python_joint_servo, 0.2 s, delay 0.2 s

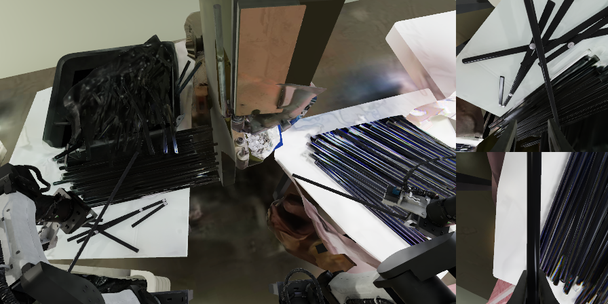R joints -60 96 81 -77 -4 -114, 156 -475 126, 3 6 -100, 81 -59 -1, 10. L joints 39 92 74 -72 13 -100, 245 375 120, 15 -18 -97, 66 75 -3, 33. Camera 54 12 798, 45 -3 -89, -7 -100 0
right.servo_j([-1.042, 1.674, 1.412, -1.347, -0.063, -1.987])
right.gripper.move(0.010)
left.servo_j([0.677, 1.601, 1.292, -1.252, 0.236, -1.746])
left.gripper.move(0.033)

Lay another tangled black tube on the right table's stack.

right.servo_j([-1.095, 1.882, 1.638, -1.394, -0.146, -2.003])
right.gripper.move(0.000)
left.servo_j([0.698, 1.658, 1.316, -1.231, 0.225, -1.865])
left.gripper.move(0.034)
